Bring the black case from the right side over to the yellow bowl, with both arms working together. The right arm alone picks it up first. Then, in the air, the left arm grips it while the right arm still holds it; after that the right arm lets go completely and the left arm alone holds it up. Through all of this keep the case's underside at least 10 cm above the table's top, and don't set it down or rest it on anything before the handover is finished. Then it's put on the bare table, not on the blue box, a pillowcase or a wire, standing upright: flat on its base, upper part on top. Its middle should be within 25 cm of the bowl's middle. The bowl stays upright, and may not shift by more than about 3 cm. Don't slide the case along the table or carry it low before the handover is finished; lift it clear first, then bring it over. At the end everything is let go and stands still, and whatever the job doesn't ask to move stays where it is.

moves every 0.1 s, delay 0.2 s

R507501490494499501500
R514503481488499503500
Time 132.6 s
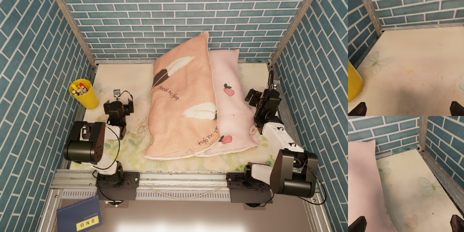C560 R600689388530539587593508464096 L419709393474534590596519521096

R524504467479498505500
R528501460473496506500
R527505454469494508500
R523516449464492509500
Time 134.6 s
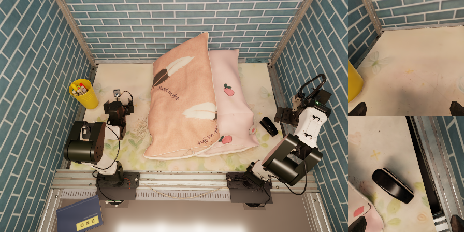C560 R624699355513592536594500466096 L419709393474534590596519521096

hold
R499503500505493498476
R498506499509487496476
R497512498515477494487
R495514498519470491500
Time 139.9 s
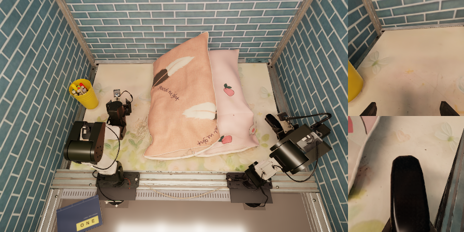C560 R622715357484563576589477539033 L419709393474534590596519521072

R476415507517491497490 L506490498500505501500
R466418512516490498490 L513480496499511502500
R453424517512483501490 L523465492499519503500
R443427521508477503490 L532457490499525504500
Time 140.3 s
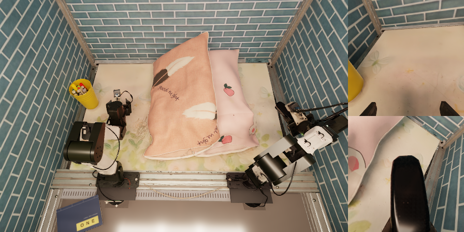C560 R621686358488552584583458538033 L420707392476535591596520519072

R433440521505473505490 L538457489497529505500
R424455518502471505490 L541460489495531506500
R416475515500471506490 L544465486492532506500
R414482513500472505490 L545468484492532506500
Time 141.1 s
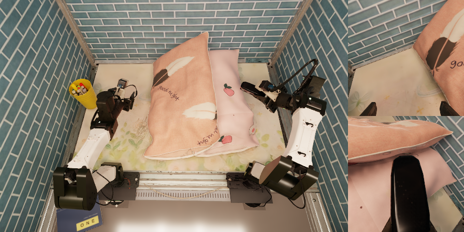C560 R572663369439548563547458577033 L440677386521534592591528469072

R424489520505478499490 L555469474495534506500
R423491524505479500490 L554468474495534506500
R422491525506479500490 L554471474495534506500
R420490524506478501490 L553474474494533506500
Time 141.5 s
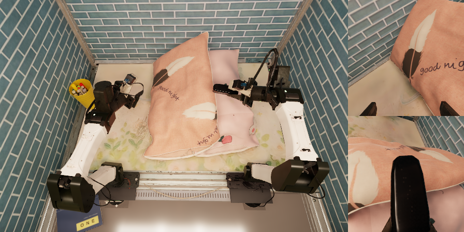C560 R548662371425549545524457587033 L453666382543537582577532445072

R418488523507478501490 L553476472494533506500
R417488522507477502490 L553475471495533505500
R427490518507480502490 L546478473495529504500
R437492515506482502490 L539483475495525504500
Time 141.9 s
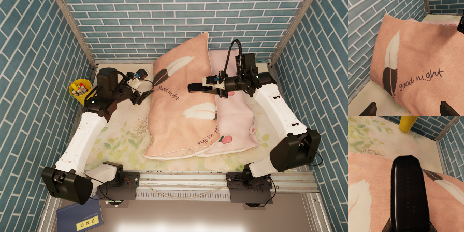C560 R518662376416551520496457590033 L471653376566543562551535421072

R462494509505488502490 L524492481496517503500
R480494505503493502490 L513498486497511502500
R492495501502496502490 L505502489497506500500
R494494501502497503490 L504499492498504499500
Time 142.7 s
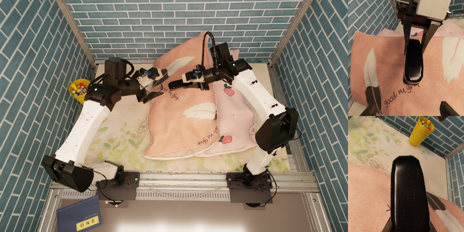C560 R504662380415551510483454587033 L480650371575548545533533411072

R495496502502499503490 L502498499
R496497501
R498498499
hold
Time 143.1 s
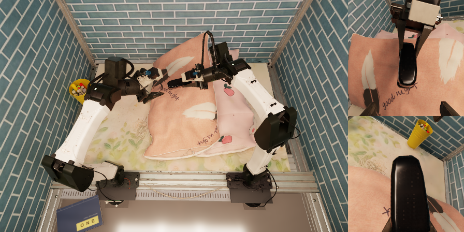C560 R503660381413549510483452586033 L481649370576547544531532411072

R501502498
R501503498
R501503498
R501503498
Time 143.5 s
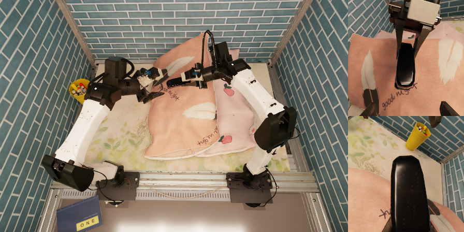C560 R502660382413548510483451585033 L481649370576547544531532411072

R501501498
hold
R501498499
R501499499
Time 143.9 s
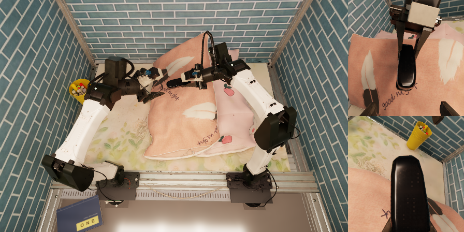C560 R502661381413548509483452586033 L481649370576547544531532411072

R501499499
R501498499
R501498499
R501498499
R501498500
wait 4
L511506506505502501500
L522512513510504502500
L532519520512504502500
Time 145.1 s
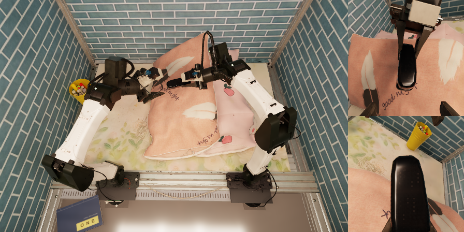C560 R502661381413548509483452586033 L481649370577547544531533411072

L534524526512503503500
L527519526510500502500
L520511523508498501500
L509504516506497500500
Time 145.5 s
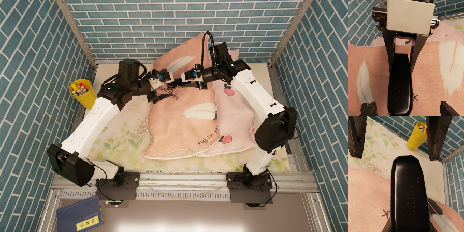C560 R502661381413548509483452586033 L493655374579546541523540411072

L503502510505497499500
L499502507503498499500
L499503505
L499504503
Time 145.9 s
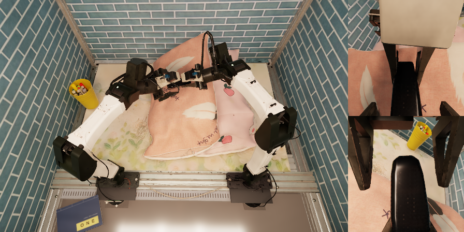C560 R502661381413548509483452586033 L496656377578544544524544414072

L498505503
L498505502
L498503502
hold
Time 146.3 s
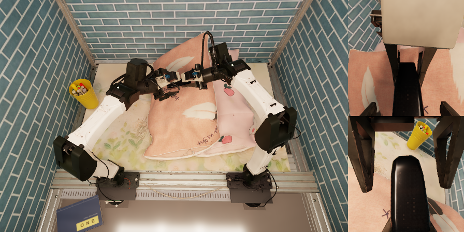C560 R502661381413548509483452586033 L496657378578543545524545414072

hold
hold
hold
L500500499500499500460
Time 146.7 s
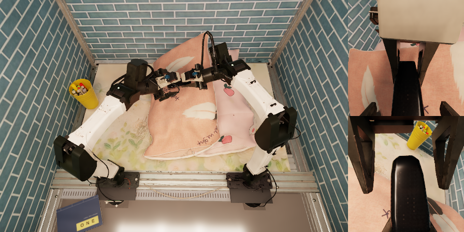C560 R502661381413548509483452586033 L496656378578543545525545414072

L500500499500499500460
L500500499500500500460
L499499499500500500467
L499499499500500500468
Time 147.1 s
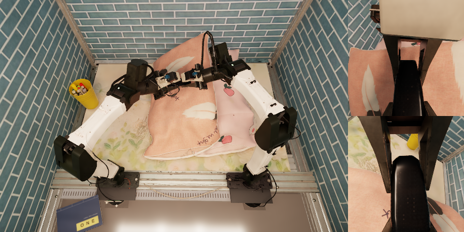C560 R502661381413548509483452586033 L496657378578543546525545414033

L500499499500500500468
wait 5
R500500500500500500540
R500499500500500500540
R501500500500500500540
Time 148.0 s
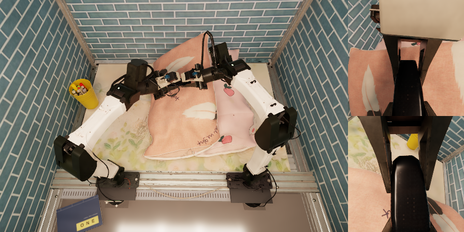C560 R502661381413548510483452586038 L496657378578543546525545414033

R501505498498500499516 L501495500
R510504497497500498511 L491496503502500498490
R518500496497500498500 L480500505502499498490
R530493492497499498500 L457510509500487494490
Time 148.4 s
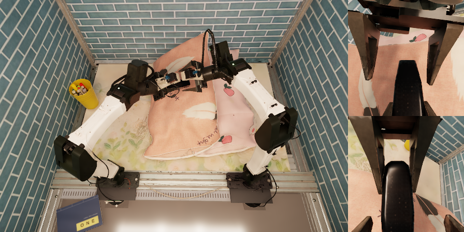C560 R502658381412547511483450585085 L495659378577546545525543413033

R539486489 L438516513500476490490
R543484484 L429520514499468486490
R543486478497498500500 L428517520501464484490
R535493476495497499500 L429518525502462484490
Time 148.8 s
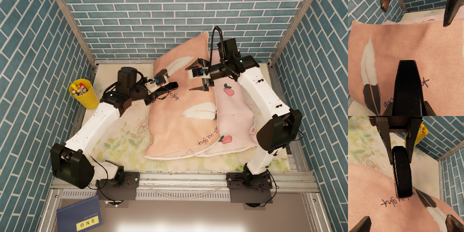C560 R513654381413548513484449585085 L476670379567547557545535418033

R528498478495497499500 L429521527502461484490
R515503483494497499500 L430525526502460485490
R507506487494498499500 L430526526503459485490
R502506491495498500500 L430527526504459486490
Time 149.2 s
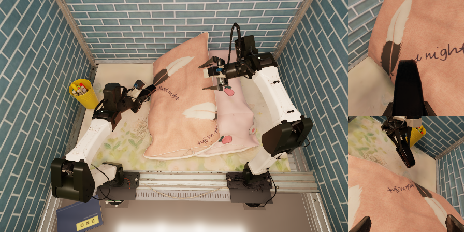C560 R522650377413547513484448584085 L456683383548546575575524438033

R502505493495499500500 L430529527504458486490
R501505494495499500500 L434537530503457487490
R501505494495499500500 L439544531503457487490
R501505495496500500500 L452539530506467491490
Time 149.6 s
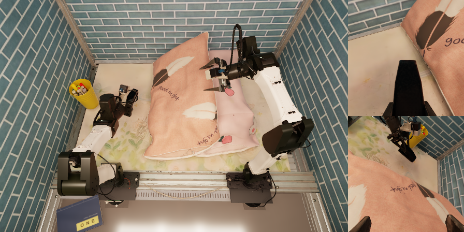C560 R523650376413548511483449584085 L433702388515549586597508478033

R501504497497500500500 L461532529509477495490
R501504498 L472517527513487498490
R500504499 L480508526514493500490
R500504500 L488500523514496501490
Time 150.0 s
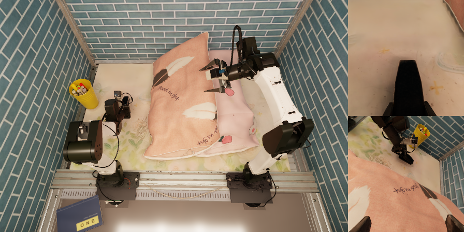C560 R523650374413548510483451585085 L422723393496555583600501504033

R500502500 L491500518511498501490
L493502514508498501490
L493504511505498501490
L494503508503498501490
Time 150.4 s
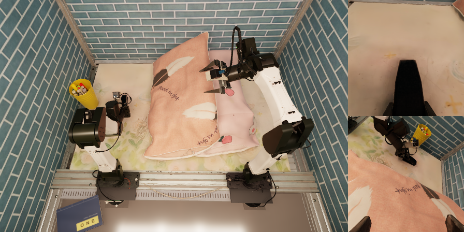C560 R523651374413548509483452586085 L421725397495548587600500506033

L495502506
L495502504
L495502504
L495502504
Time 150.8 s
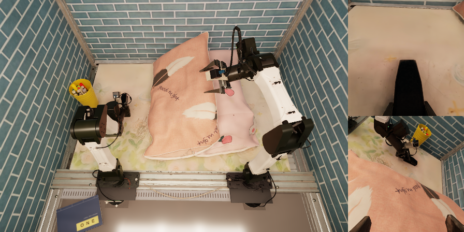C560 R523651374413548509483452586085 L420725399494546589600500506033

L495502504
L495502503
L496501502
L497501500
L498501500
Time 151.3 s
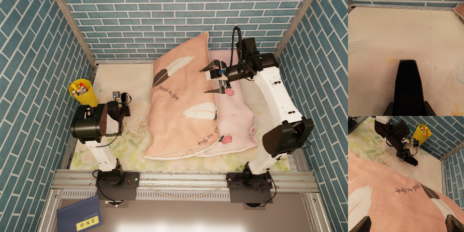C560 R523651374413548509483452586085 L420726400494545589600500507033

L498501499
hold
hold
hold
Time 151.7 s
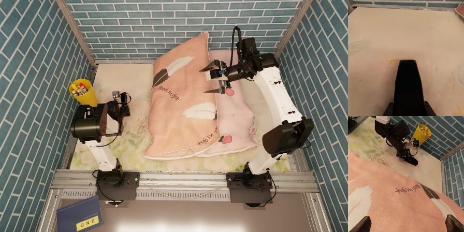C560 R523651374413548509483452586085 L419726400493545589600500508033

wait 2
L501501500500501500540
L501501500500501500540
L501500500500501500533
hold
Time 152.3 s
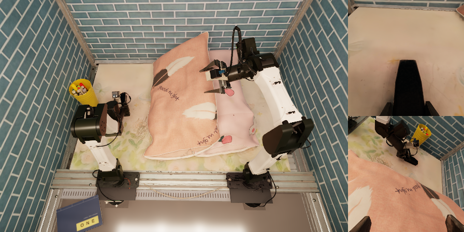C560 R523651374413548509483452586085 L419726400492545589600500508054

L503493491
L503485483
L504469473
L505458467
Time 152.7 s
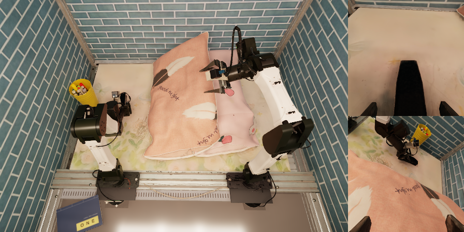C560 R523651374413548509483452586085 L419725399492544589600500508071

L504462470
L504476473494501500500
L503503478489501499500
L503517484488501499500
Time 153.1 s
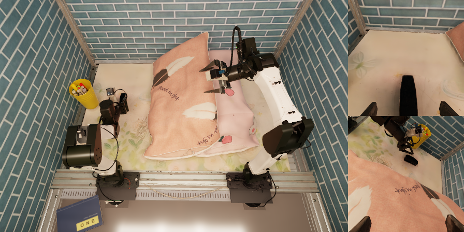C560 R523651374413548509483452586085 L419706394492535593600500509071

L503518489490501499500
L502512493493501500500
L502507495496501500500
L502504496
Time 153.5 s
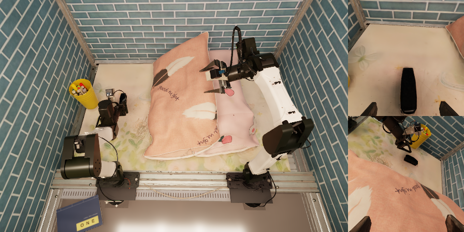C560 R523651374413548509483452586085 L419707390492543590600500509071

L502501497
L502500498
L502499499
hold
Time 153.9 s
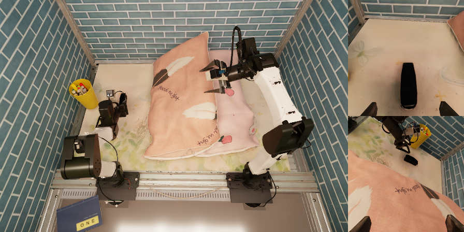C560 R523651374413548509483452586085 L419708389492545589600501509071

hold
hold
hold
hold
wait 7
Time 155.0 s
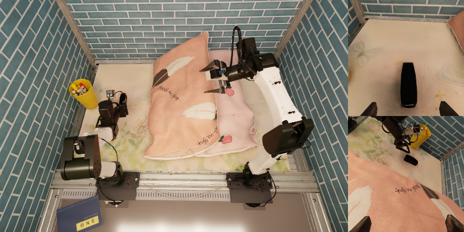C560 R523651374413548509483452586085 L419708389492545589600501508071

hold
hold
hold
hold
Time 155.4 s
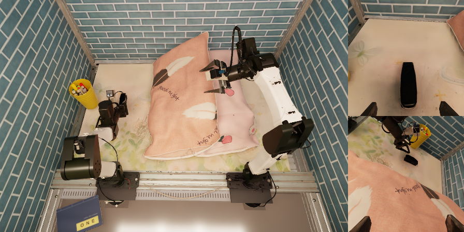C560 R523651374413548509483452586085 L419708389492545589600501508071

done
